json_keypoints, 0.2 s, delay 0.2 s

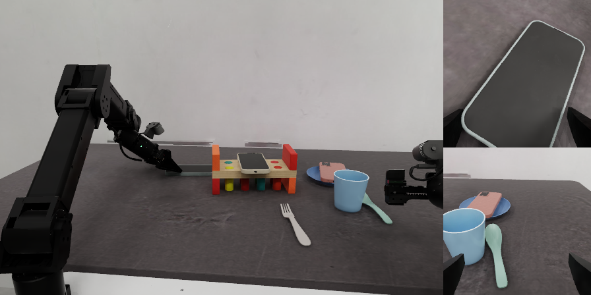R 235 -309 119, 97 -4 -22, -4 -100 3, 88. L 557 253 18, 34 -69 -64, -82 -55 16, 88. Camera -355 3 346, 96 10 -27, 10 -99 0
{"right": {"points": [118.0, -303.6, 145.3, 236.9, -255.0, 117.0, 232.9, -362.6, 120.1]}, "left": {"points": [515.9, 335.1, 94.5, 512.8, 222.8, 26.1, 601.0, 282.4, 9.2]}}

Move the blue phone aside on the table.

{"left": {"points": [500.6, 331.7, 93.7, 488.1, 219.5, 26.1, 579.9, 272.8, 6.9]}}
